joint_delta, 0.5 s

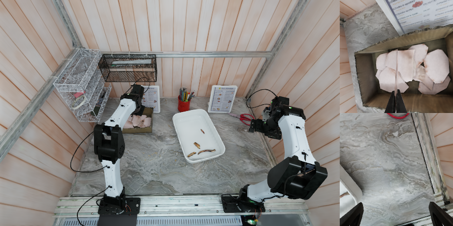R joints -21 87 85 -73 0 0, 294 -415 199, 24 -9 -97, -36 -93 0, 94. L joints -10 118 106 -54 -20 9, 494 274 145, 43 27 -86, -17 -91 -37, 3. Camera -110 52 879, 63 0 -78, -1 -100 -1

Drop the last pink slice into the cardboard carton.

R500500500500500500501 L501507501497501500497
